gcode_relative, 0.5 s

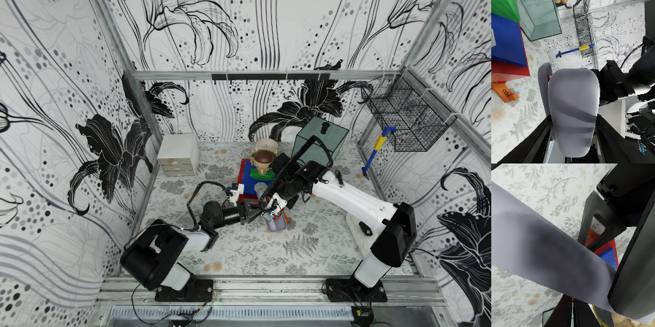R 261 -17 190, 15 33 -93, 54 76 35, 5. L 230 28 201, 28 -96 3, -20 -3 98, 55. Camera -137 80 901, 63 1 -77, 0 -100 -1

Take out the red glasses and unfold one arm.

T1 G91 G1 X-0.6 Y0.1 Z22.5 A-0.1 B0.1 C0.0 S0.0
T2 G91 G1 X1.2 Y0.8 Z-0.6 A0.2 B0.1 C-0.1 S40.0
